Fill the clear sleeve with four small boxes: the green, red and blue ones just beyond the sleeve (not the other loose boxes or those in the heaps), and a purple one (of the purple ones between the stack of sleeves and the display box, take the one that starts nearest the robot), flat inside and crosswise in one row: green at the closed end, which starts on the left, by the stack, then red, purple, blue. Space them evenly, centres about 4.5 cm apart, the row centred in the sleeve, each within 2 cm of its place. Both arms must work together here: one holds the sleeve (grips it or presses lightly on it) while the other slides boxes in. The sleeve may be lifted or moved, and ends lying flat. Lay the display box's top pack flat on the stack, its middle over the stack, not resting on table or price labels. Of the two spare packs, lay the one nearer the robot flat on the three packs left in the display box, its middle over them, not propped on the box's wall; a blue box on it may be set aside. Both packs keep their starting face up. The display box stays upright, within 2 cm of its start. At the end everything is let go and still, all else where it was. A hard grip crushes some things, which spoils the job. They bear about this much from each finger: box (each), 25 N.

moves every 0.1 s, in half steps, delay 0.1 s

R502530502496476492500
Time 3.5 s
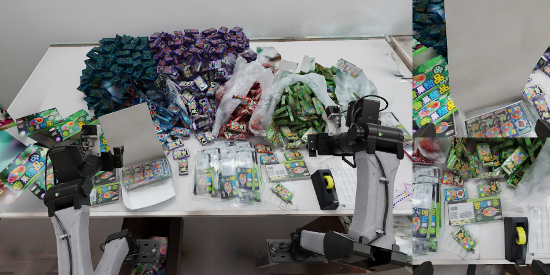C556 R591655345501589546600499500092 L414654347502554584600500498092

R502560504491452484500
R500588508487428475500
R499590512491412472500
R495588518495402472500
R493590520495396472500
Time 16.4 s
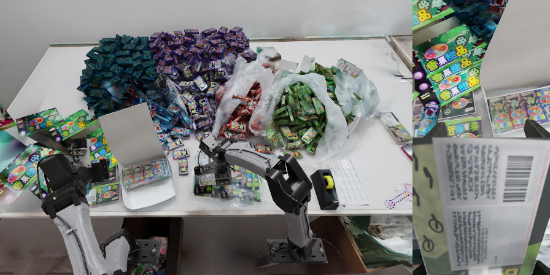C556 R512722351504599512489489599091 L398670339490564577599502511072

R476402507515504517500 L433606443482510509484
R453394510513506517500 L433610447480512509484
R437414513511532523488 L428608454482512509493
R431436515510558531488 L424604460483512513500
R441468513504580534493 L428586488493520516500
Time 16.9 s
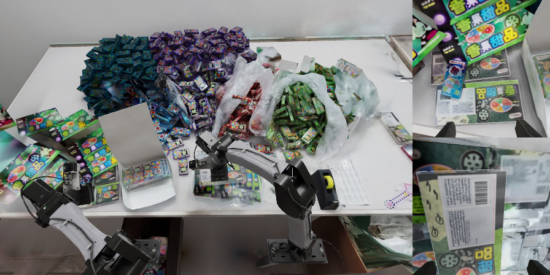C556 R505710352495598520497480598083 L381693325485576563599506516056

R441484519504592538500 L431570515499526516500
R435488527506598544487 L438554541505532514500
R426486534510600549487 L445548553509534512500
R424482538513600551493 L449538557511532511500
R426482542513602551500 L447528561513530511500
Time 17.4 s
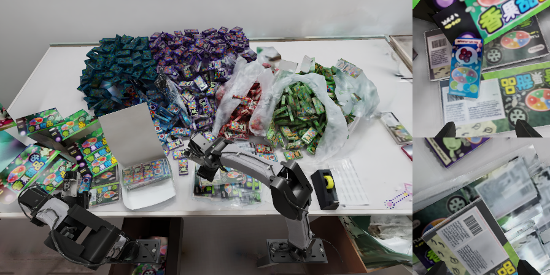C556 R495710352488596526556485581068 L369714327493581558600507502056

R426484544513602551486 L457504550515524513500
R426484544513602551486 L472488537515518511500
R419484548515602551493 L491478526514512509500
R413484550517602551500 L495478522512510505500
R415498550516580543500 L497482518510508503500
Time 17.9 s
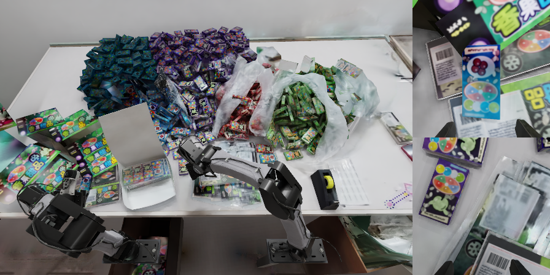C556 R485713354486592536591498541054 L364716330493579561599511496056

R423514548514558533500 L499482518510508501500
R434522543513536523500 L501486514508506500500
R438524541511522515500 L501494510504504500500
R452502534511514513500 L504500504
R466484530511508513500
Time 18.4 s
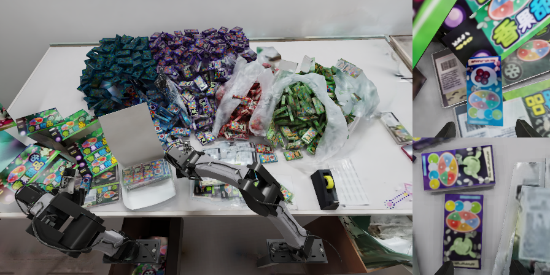C556 R473723358488590543599507513054 L363714333494577564599513493056

R479472525511506511500
R481468525511504511500
R483468525512504509500
R483468523512502509500
R485472521510502506500
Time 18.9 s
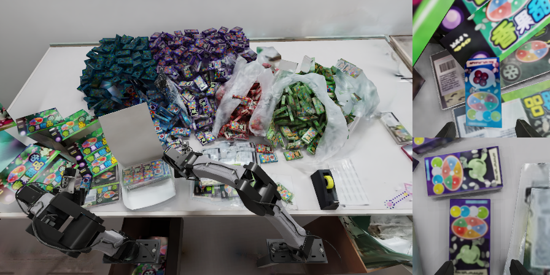C556 R471723359487589544599509511054 L364714333495577564599513493056

R489480515506500504500
R495488510
R500498504
R504504500
R504504500
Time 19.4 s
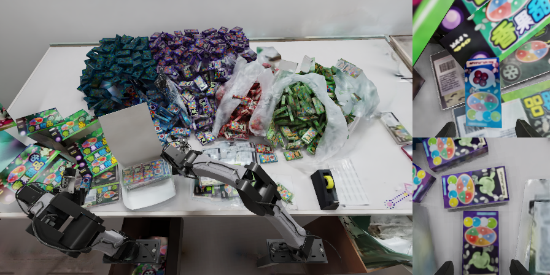C556 R469719361485587548599512511054 L364714333495577564599513493056

R504504500
R504504500
R502504498
R502504498
R502504498
R502504498
R502504498
R502504498
R502504498
R500504498
R502504498
R502504498
R502504498
R498516508500502500500 L497508510
R497530520 L495516522500502500500
R495538520 L492520534500504498500
R493536520 L488520535
R491520520502504504500 L487510525
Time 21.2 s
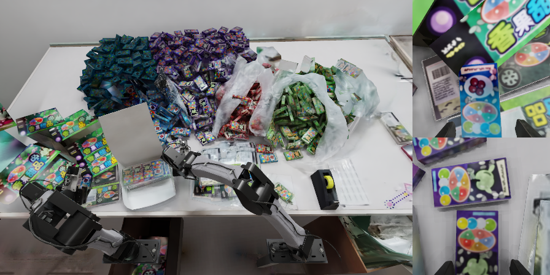C556 R470725362487588546599509511054 L364717336498577563599512489056

R491512518504504506500 L489502513
R493508516502502506500 L490506505
R495502514502502506500 L492514502
R497500512502502504500 L496522502
R497500510 L498528498
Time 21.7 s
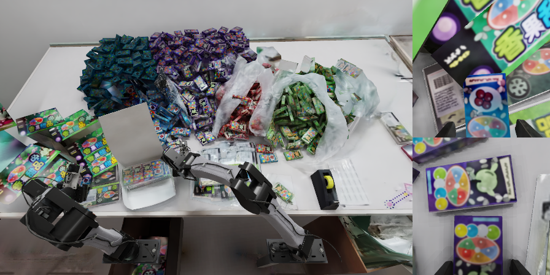C556 R469727363486587547599510511054 L362719339497577564599513489056

R500500508 L502524496
R499500510 L508522494
R500502508 L510518493
R500502506 L512518491
L512518491
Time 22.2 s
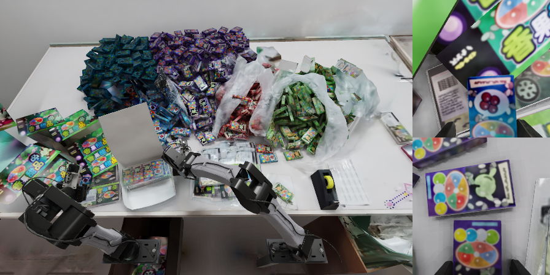C556 R469727364486587547599511510054 L361720340495576565598515489056

L512518491496498494500
L510514493
L506508494
L506506496
L504504498
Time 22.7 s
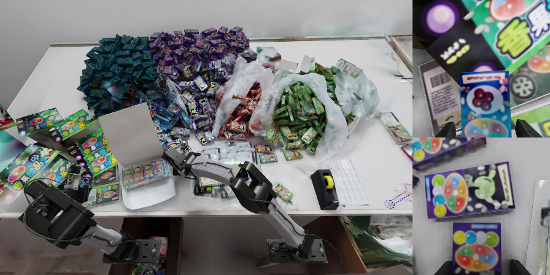C556 R469728364486587548599511510054 L362722339497577564599513490056

hold
hold
hold
R498500498500500502485 L500500500500500500479
R498500498500500502485 L500500500500500500479
R498500498500500500492 L500500500500500500489
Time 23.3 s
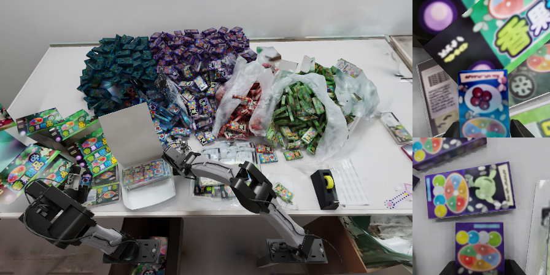C556 R469728364485587548599511510044 L362722339497577564599512490042

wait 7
R502480496 L504482492500496500500
R501460490 L509464484500494500500
R503432488 L524452467500486500500
R505406488 L538442452502480502500
R514386491 L555446449500478500500
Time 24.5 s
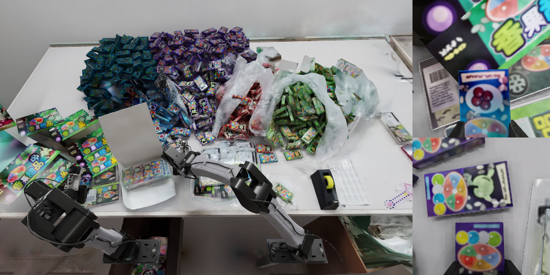C556 R469726364487588546599510510041 L364719337495577564599513493038

R526372493 L557454449498476498500
R548372492504490506500 L564462457492476496500
R564374493505480510500 L574468464488478495500
R584402492506466508500 L593472477482482493500
R592434501506458508500 L605478479476482493500
